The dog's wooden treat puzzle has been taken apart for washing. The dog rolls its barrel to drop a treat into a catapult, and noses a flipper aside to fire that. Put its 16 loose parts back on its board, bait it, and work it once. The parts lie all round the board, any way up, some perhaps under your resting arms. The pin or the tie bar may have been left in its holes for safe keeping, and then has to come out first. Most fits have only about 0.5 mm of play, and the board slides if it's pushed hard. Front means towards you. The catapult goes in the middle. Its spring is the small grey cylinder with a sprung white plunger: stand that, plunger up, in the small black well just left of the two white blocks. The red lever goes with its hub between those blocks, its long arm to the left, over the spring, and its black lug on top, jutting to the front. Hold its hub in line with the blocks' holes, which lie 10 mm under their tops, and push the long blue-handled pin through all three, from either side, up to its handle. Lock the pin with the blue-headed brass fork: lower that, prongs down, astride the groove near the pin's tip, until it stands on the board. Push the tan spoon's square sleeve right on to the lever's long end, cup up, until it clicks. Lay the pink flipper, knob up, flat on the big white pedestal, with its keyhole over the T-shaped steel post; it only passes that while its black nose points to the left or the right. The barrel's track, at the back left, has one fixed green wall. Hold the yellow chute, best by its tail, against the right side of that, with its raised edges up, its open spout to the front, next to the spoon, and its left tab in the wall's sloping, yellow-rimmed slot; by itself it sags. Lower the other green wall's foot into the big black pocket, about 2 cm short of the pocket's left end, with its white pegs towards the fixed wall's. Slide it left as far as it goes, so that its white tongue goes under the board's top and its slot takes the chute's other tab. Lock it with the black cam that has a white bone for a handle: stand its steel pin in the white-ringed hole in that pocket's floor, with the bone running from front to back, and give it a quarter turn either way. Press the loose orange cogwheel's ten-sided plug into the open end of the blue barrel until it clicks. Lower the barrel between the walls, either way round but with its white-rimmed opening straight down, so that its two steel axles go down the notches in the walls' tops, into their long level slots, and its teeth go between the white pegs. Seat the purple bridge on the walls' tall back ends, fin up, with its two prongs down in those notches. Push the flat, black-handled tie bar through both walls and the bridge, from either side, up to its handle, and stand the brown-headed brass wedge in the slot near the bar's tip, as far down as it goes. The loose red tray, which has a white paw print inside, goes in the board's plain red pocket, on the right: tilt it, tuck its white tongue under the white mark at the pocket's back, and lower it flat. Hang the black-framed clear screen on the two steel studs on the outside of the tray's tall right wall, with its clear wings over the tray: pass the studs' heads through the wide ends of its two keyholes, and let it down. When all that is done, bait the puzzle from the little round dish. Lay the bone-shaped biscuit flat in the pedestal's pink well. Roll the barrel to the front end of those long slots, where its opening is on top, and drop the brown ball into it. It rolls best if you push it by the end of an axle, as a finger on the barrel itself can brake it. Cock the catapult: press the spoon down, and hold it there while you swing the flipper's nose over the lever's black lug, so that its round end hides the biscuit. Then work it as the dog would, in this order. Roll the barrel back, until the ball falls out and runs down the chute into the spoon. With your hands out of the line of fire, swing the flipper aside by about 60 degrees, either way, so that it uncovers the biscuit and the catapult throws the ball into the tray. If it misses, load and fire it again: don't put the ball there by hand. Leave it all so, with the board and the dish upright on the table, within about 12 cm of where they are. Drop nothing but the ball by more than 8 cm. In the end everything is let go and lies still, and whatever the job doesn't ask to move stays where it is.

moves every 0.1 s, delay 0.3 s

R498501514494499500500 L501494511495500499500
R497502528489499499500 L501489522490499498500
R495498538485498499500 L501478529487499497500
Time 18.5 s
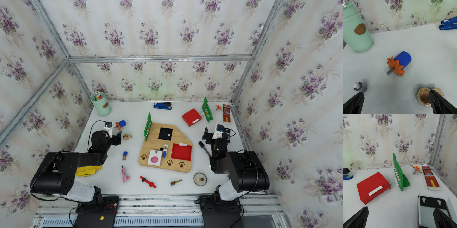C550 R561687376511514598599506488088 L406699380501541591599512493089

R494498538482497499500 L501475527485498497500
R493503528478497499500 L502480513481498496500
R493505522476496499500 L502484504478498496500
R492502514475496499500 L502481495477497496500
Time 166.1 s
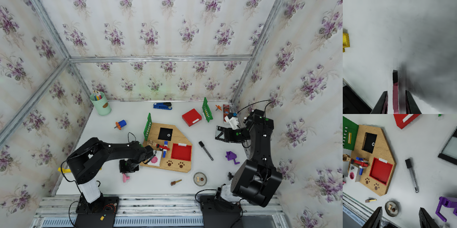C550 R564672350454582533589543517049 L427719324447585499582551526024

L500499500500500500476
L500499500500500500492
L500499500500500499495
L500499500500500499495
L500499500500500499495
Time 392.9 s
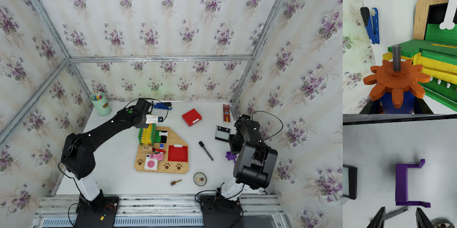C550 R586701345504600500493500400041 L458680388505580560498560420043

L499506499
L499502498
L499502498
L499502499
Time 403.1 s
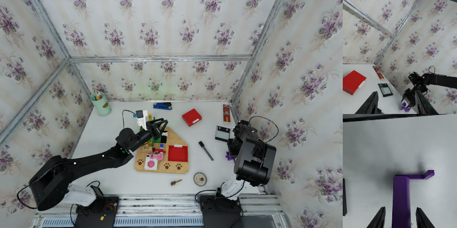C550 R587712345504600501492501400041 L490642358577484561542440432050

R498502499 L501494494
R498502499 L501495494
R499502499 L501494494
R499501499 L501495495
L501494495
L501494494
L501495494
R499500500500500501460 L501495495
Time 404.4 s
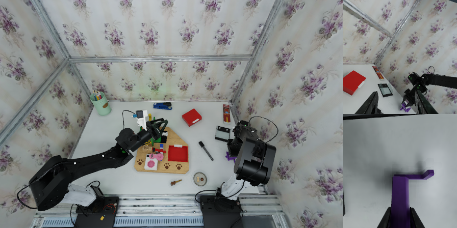C550 R587712344503600500493501400022 L490642358577484561541440432050

L501495495
L500496496
L500499498
hold
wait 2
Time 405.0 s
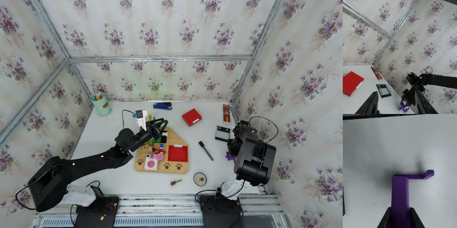C550 R587712344503600500493501400022 L490641356578482560540440431050

R500490500
R500480500
R495461503503500502490
R491444508507500503490
R477429519516499507490
R463422524521498512490
R448424528524496517490
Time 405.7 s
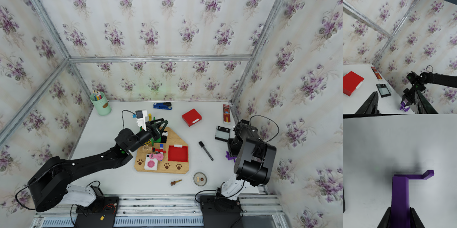C550 R586706345502600501493501400022 L490641356578483560540440431050

R440427530525495520490
R434430529526493523490
R431430528527491525490
R428429526527489527490
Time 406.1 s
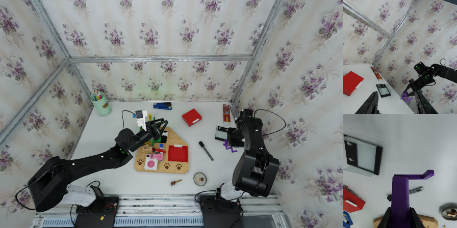C550 R575685354490597524496524403022 L490641356578482560540440431050

R426426526528487528490
R423425524528484529490
R421423520528482531490
R418423513527478532490
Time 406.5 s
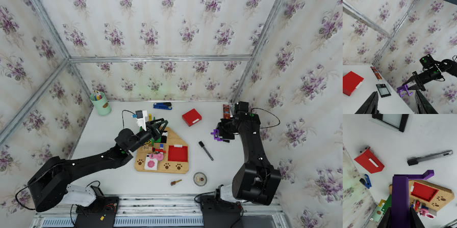C550 R554669361465584541497543410022 L490641356578482560540440431050

R416422508527475533490
R419428501525473533490
R423435495523472532490
R434451491519473527490
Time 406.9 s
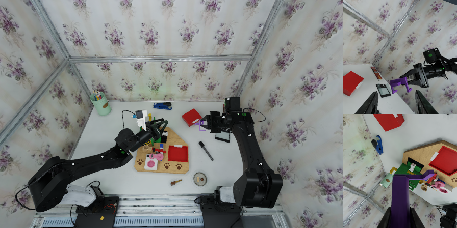C550 R530654365436562546499559419022 L490641356578482560540440431050

R442461489516475524490
R463468494514482517490
R480475498511489511490
R492477501509494507490
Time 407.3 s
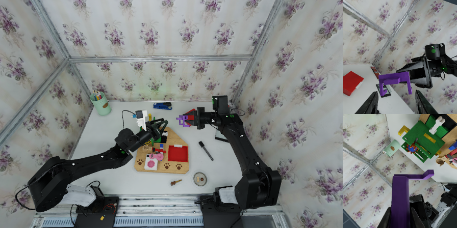C550 R508644363413536533501569428022 L490641356578482560540440431050

R495480500508496505490
R496482500507497504490
R497484500507497504490
R497484500507498503490
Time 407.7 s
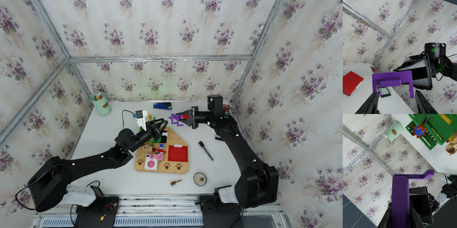C550 R504642363408529528501571430022 L490641356578482560540440431050

R497485500507498503490
R498486500507498503490
R498486500507498503490
R498485499507498503490
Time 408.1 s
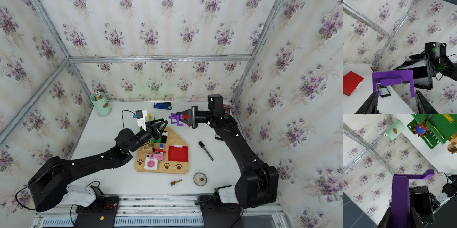C550 R504642363408528528501572430022 L490641356578482560540440431050

R498485499507498503490
R498485499507497503490
R498485499507497503490
R498484499507497502490
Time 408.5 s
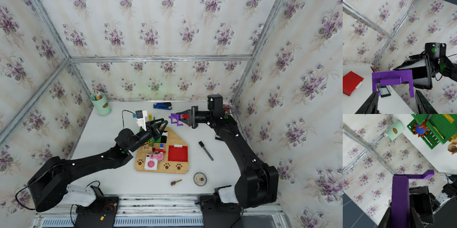C550 R504642363408528528501572430022 L490641356578482560540440431050

R497484499507497502490
R497484499507498502490
R498484499507498502490
R498484500507498502490
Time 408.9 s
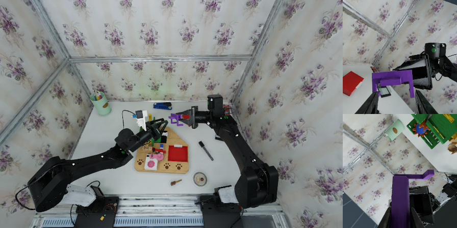C550 R504642363408528528501572430022 L490641356578482560540440431050

R498484500507498502490
R498484500507498502490
R498484500507498502490
R498484500507498502490
R498485500507498502490
R498485500506498502490
R499488499505498502490
R499491499504499501490
R499492499504499501490
R499493500504499501490
R499493500504499501490
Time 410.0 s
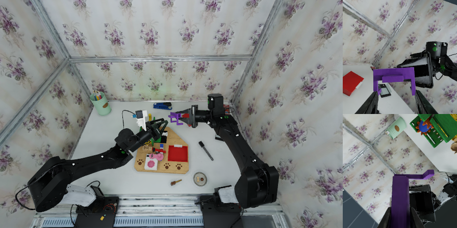C550 R504640363407526527501573432022 L490641356578482560540440431050

R500493499503499501490
R500494499
R500494499
R500494499 L505500506499500500500
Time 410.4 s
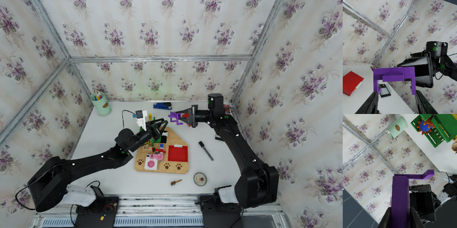C550 R503640363407526527501574433022 L490641356578482560540440431050

R500495499 L510501510498501500500
R500495499 L513501514497501500500
R500495500 L513500514
R499495500 L511498512
R499495500 L510497511
R500495500 L511498511
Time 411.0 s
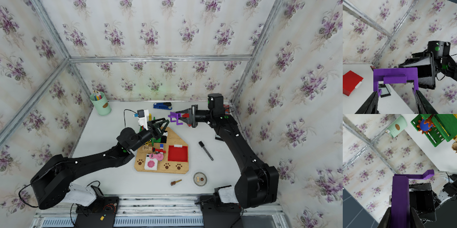C550 R503639363407525527501574433022 L493642358579483560539439431050

R500495500 L511499511
R500495500 L511501511
R500495500 L509501509
R500495500 L508501508
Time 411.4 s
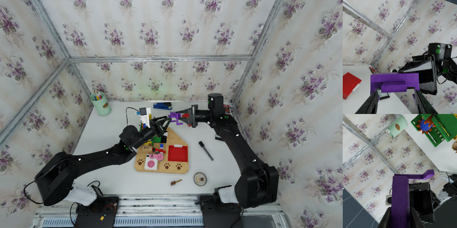C550 R503639363407525527501574433022 L495640360578482559538439431050

R500495500 L507502507
R500495500 L507502507
R500496500 L506503506
R500497499 L506503505
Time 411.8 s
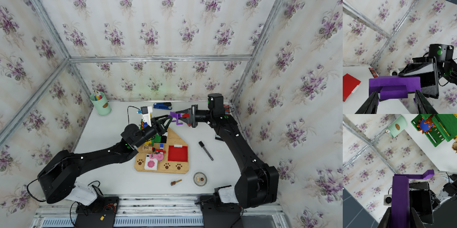C550 R503639363407525527501574433023 L496640361578482559538439431050

L505503505
L505503505
L505503505
L505503505
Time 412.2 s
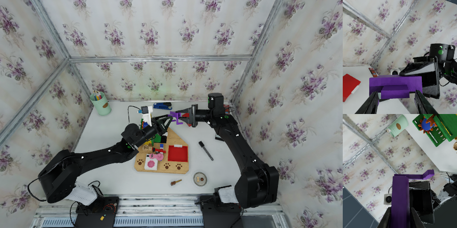C550 R503639363407525527501575434023 L496640361579482559538439431050

L505503505
L505503505
L503502503
L501501502
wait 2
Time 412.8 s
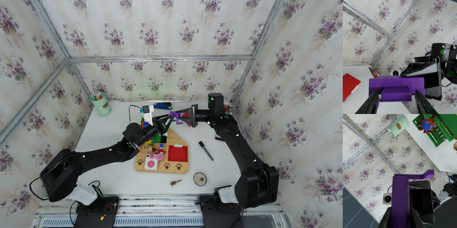C550 R503638363407525527501575434023 L497641362579484559539438432050

hold
hold
L500497501
L499494500502499500500
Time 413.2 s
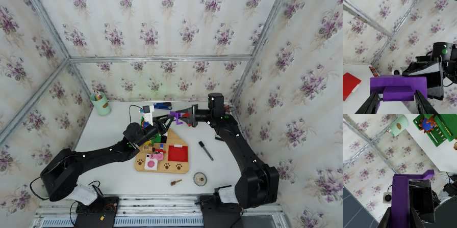C550 R503638363407524527501575434023 L497641362579484560539438432050

L499495500
L499497500
L499497500
L499497499
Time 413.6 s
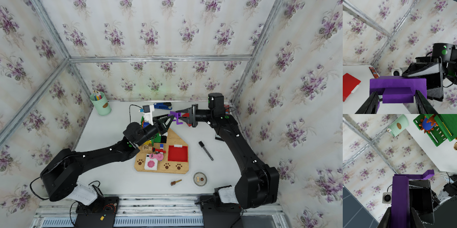C550 R503638363407524527501576434023 L497640363579484559539438432050

L499497499
L499497499
L499497499
L499497499
L499497499
L499497499
L499497499
L499498499
L499498500
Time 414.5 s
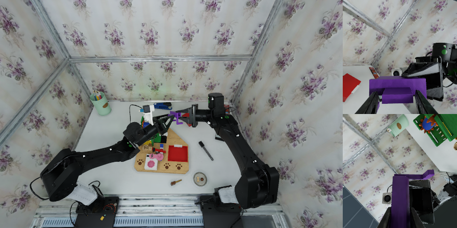C550 R503638363407524527501576434023 L497640362579484559539439431050

L499498500
L499498500
L499498500
L499498500
L499498500
L499498500
L499498500
L499498500
L499498500
L499498500
L499498500
L499498500
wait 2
L500499500500500500460
L500500500500500500460
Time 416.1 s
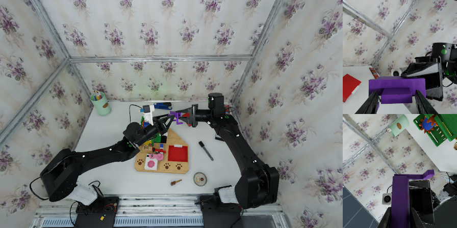C550 R503638363407524527501576434023 L497640362579483559539439431050

L500499500500500500465
L500499500500500500465
L500499500500501500465
hold
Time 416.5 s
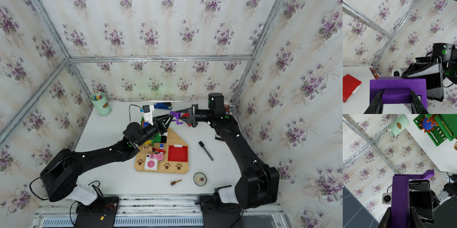C550 R503638363407524527501576435023 L497640363578484560540439431036

hold
L501499498
L501499498
L501499499
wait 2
L501499499
hold
L501499498
L501499498
L501499499
R499501499499500500514
R499502498497500500507
R507499496498500500506 L501499499
R514497494
R521495492 L500498499
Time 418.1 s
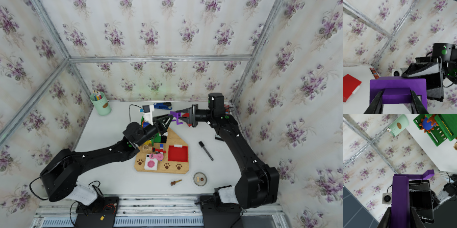C550 R503638363407524527501576435032 L497640362579484559540439431036

R525492490
R525499493505496499500
R523507498511493497500
R511523509519491493500
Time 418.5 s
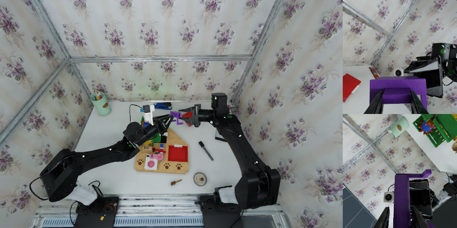C550 R509637363408525529500576435029 L498640362579484559539439431035

R499535520525489491500
R487547527529488489500
R481553530533487488500
R476556530536487487500
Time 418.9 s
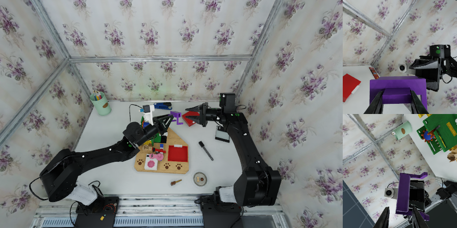C550 R515639366408525529507586449029 L497640362579484559539440431035

R475557532540488487500
R472558529542489487500
R470559526544490487500
R466560522546490487500 L504499521496495506490
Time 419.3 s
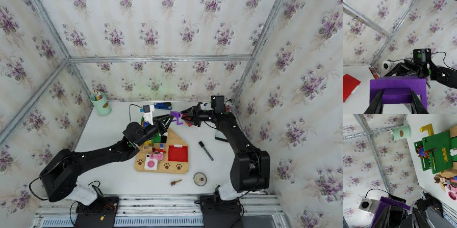C550 R508654374407527524522595479029 L497639362579484559539439431035

R464561519549490487500 L509497541492491512490
R465559513549490488500 L508501556488488518490
R466556508549490489500 L503520564483485525490
R472545505544492491500 L494546561477484531490
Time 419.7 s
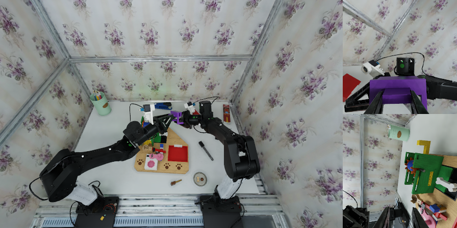C550 R497673379407529524534592521029 L499635365579485560540439432035

R477537503540494492500 L488560556475484534490
R484529501533496494500 L477566548473484536490
R488526500527497495500 L469566543473484537490
R493520500518498496500 L458568534472485538490
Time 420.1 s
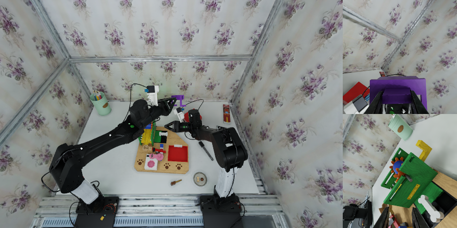C550 R487688379407528525538571560029 L500629383571504571559441445035

R497516500510499497500 L451570526471486539490
R499512499504500498500 L441577515469487541490
R500514498 L435579508468487542490
R500515498 L430583497466489542490
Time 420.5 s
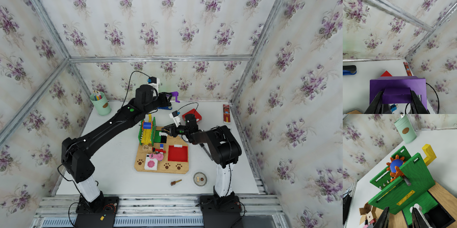C550 R484691380407525528537554576029 L491637395554537576581452466035

R500517497497501498500 L427583490465490542490
R500517497496501498500 L435580486469493537490
R500517497496501498500 L444575484473495531490
R500517496496501498500 L462567486480497523490
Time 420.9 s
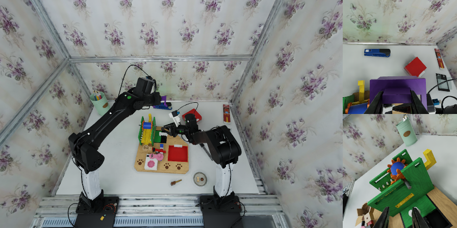C550 R484690380407524528537551578029 L474651399527568568596475486035

R500518496496501498500 L476561490486498516490
R500518496496501498500 L485550493490499511490
R500518496496500498500 L489535497493500508490
R500518496496500498500 L492518501497500505490
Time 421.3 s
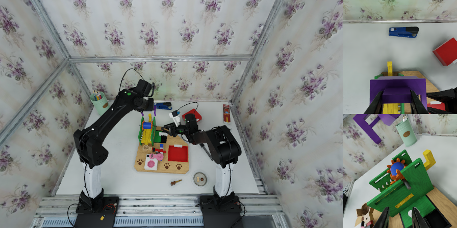C550 R484690380407524529537551578029 L463665396509583555600494493035

R500518495496500498500 L493514503499499505490
R500518495495500498500 L493515502498499505490
R500518495495500498500 L492515501497499505490
R500518495495500498500 L492516500497499505490
